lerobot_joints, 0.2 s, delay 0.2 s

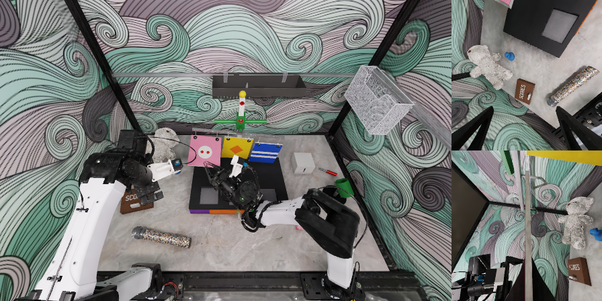R joints 54 115 57 73 9 83, 340 124 252, 68 68 27, 25 12 -96, 5. L joints -2 72 84 -77 -2 64, 267 297 258, 41 2 -91, -83 -39 -38, 96. Camera -55 59 792, 65 0 -76, 0 -100 0
{"right_j1.pos": 53.6, "right_j2.pos": 115.3, "right_j3.pos": 57.3, "right_j4.pos": 73.2, "right_j5.pos": 9.0, "right_j6.pos": 82.6, "right_grip.pos": 5, "left_j1.pos": -2.4, "left_j2.pos": 72.3, "left_j3.pos": 83.6, "left_j4.pos": -77.2, "left_j5.pos": -2.0, "left_j6.pos": 64.5, "left_grip.pos": 99}

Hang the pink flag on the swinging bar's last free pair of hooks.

{"right_j1.pos": 53.4, "right_j2.pos": 116.9, "right_j3.pos": 57.7, "right_j4.pos": 74.5, "right_j5.pos": 8.9, "right_j6.pos": 82.6, "right_grip.pos": 0, "left_j1.pos": -2.4, "left_j2.pos": 72.3, "left_j3.pos": 83.6, "left_j4.pos": -77.2, "left_j5.pos": -2.0, "left_j6.pos": 64.5, "left_grip.pos": 100}
